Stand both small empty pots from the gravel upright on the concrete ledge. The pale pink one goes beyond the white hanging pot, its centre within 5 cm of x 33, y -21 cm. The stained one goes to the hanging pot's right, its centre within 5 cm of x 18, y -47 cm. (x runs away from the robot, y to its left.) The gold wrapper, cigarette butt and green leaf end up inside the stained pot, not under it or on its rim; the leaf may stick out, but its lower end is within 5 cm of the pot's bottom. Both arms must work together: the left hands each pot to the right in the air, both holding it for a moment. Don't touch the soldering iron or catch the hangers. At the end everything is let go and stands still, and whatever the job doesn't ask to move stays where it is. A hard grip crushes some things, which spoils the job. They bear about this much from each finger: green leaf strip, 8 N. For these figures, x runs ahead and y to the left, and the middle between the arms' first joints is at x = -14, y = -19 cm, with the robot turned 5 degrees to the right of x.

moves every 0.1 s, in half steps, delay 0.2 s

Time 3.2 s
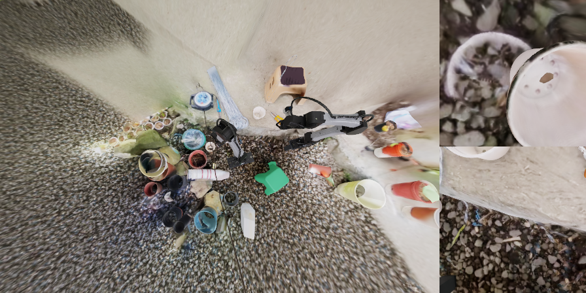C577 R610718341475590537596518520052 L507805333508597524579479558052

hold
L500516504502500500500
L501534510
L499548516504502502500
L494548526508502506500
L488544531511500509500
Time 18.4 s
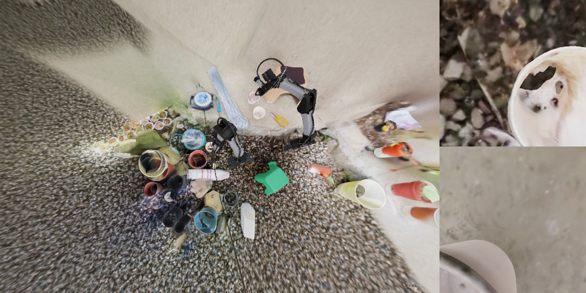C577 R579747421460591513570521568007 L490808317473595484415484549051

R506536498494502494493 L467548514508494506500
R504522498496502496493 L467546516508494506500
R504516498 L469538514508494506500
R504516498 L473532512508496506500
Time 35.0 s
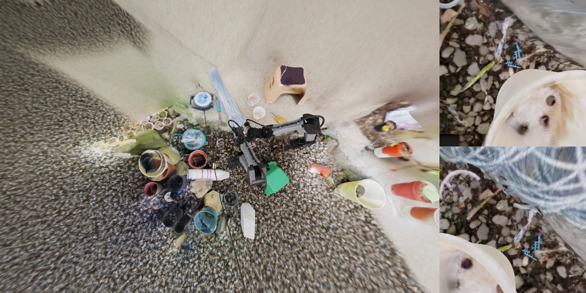C577 R557763338459586529574513566006 L542761325510594533585475545030

R492480499502500506495 L468434464493488510500
R494482500 L461432453491486509500
R496488500 L441458456493480512500
R498494500 L428484465495480514500
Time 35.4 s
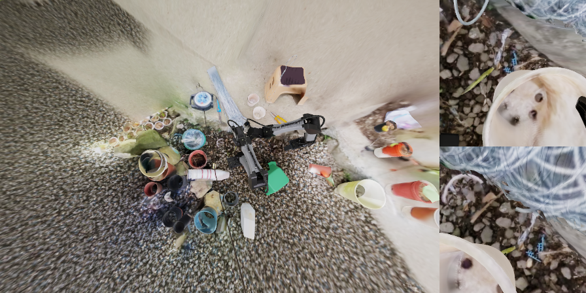C577 R556761338456585529574516565006 L537748325505592540583474550030

L419526479497478516500
L414548495501480520500
L411580508505482522500
L404592522508480525500
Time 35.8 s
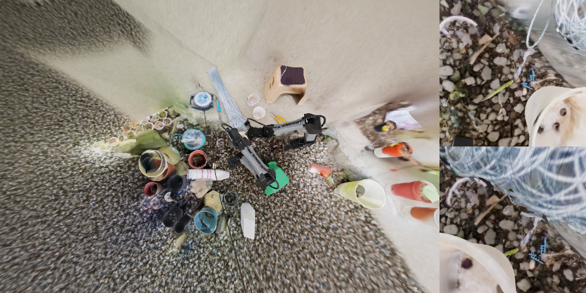C577 R556760338456585529574516565006 L527749322495591541577477560030

L402588532514482527500
L401578542518484531500
L403562548520486533500
L407552550522486535500
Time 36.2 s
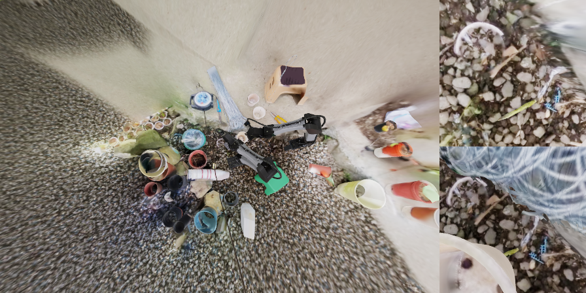C577 R556760337456585529574516565006 L517767323489591540571479567030

L407542550522486537500
L409540546520486537500
L409534548520484537500
L409536546520484537500
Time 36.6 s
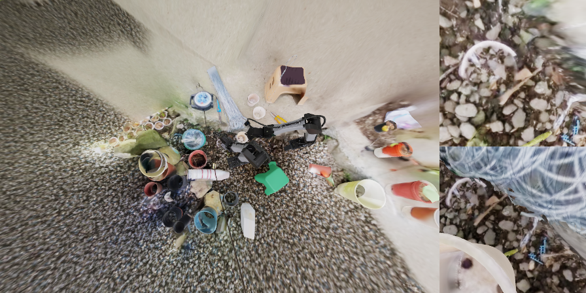C577 R556760338456585530574516565006 L510781328482588544571481568030

L409540548518482539500
L409544550517480541500
L400548562519478543500
L393550571521478545500
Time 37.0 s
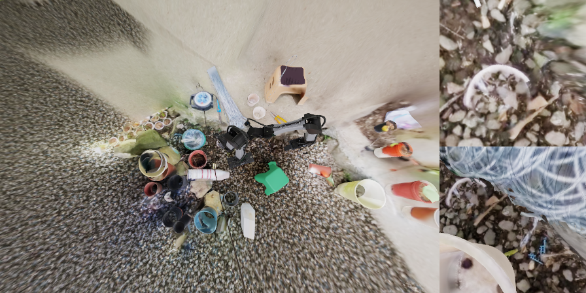C577 R556760338456585530574516565006 L505793332476586544570484569030

L387566579521472545500
L385580579521466543500
L395580570516462537500
L408574554510458531500
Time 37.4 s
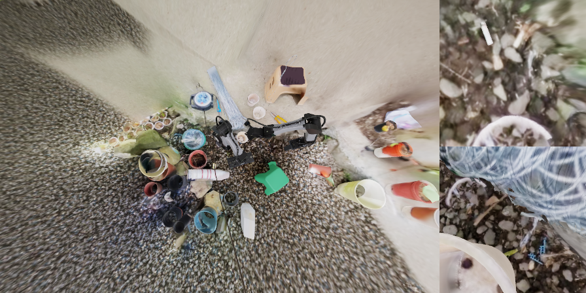C577 R556760338456585530574516565006 L490811346459577549568489573030

L426554535502460526500
L443550518497462520500
L467536488491468511500
L482528467488474505500
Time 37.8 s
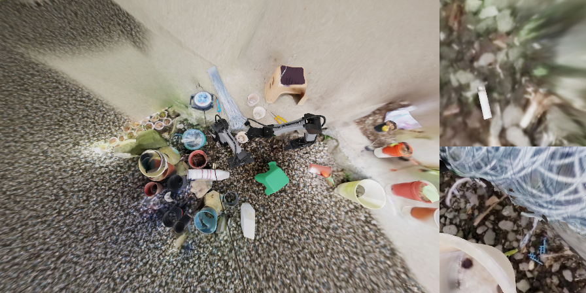C577 R556760338456585530574516565006 L479819359445568549560492579030

L493520457488480503500
L495518460488484501500
L496518464490486501500
L496518464490486501500
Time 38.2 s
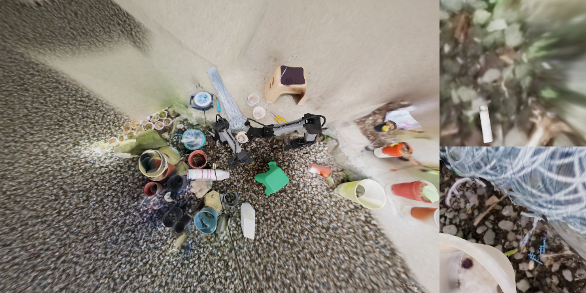C577 R556760338456585530574516565006 L478820358442568546557494582030

L498516468492488501500
L498510476494490502500
L497504486496494502500
L496498496
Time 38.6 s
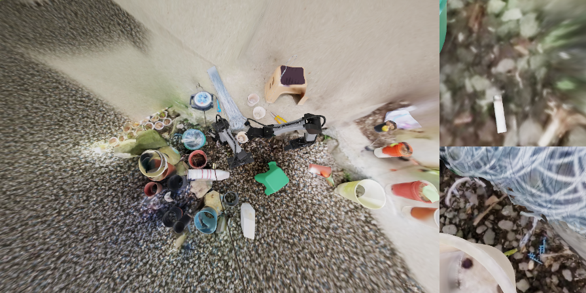C577 R556760338456585530574516565006 L478822354440569540553497585030

hold
hold
hold
hold
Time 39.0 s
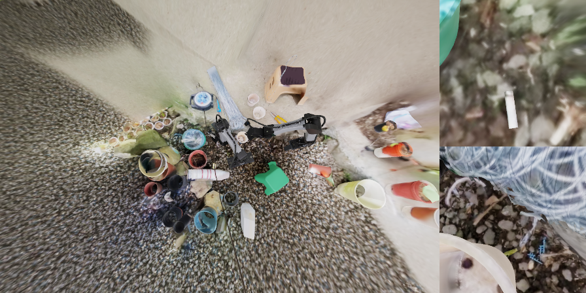C577 R556760338456585530574516565006 L478822354439569539552498585030

L485518511504496502500
L473538520508492503500
L466548524510490503500
L469548518508490503500
L475534508506490502500
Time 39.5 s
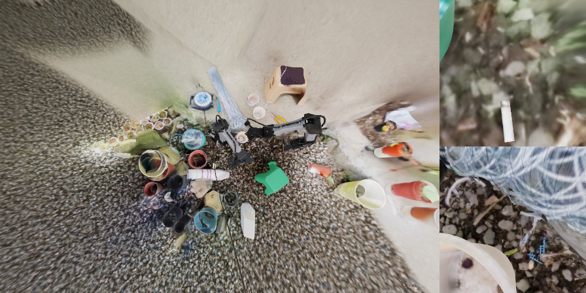C577 R556760338456585530574516565006 L475827357437567540550496586030

L478524505504492502500
L482516503504492500500
L484516503504494500500
L488512501502494500495
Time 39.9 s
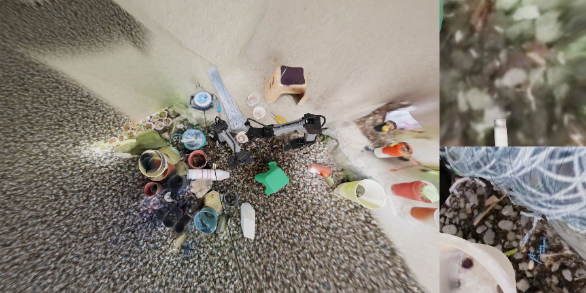C577 R556760338456585530574516565006 L472832359435565539547494588030

L492510497500496500495
L499512492498498498494
L501510492498498498494
L500510494498500498494
